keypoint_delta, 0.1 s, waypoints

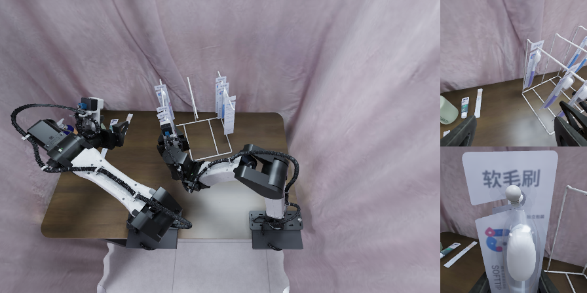R -177 680 459, -30 3 95, 95 -5 30, 41. L -324 571 413, 25 38 89, 96 0 -26, 80. Camera 907, 1 87 50, 100 -1 0

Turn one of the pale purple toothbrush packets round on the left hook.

R502504512497500496487499497 L500499501505502497497502501
